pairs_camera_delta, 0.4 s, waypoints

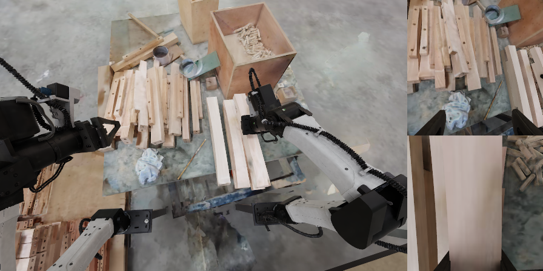R 173 -37 671, -11 3 99, 99 -9 11, 40. L -255 -23 444, 27 -35 90, 94 -10 -32, 70. Camera 735, 2 -36 -93

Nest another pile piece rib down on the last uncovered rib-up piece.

R: position x=+16 y=-2 z=+4 rotation rx=+4.2 ry=+2.6 rz=+0.2 grip=-40 | L: position x=+6 y=+23 z=+17 rotation rx=-8.2 ry=+3.1 rz=-0.1 grip=+1
